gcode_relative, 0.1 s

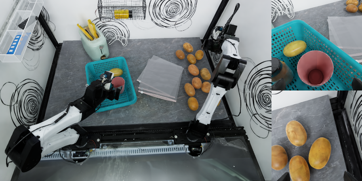R 540 -497 137, 64 6 -76, -15 -97 -20, 77. L 266 121 160, 78 -45 -44, -49 -87 2, 91. Camera -198 27 901, 49 -3 -87, -5 -100 1

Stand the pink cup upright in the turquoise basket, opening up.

T1 G91 G1 X0.0 Y0.0 Z0.0 A0.0 B0.0 C0.0 S77.0
T2 G91 G1 X0.0 Y-0.1 Z0.4
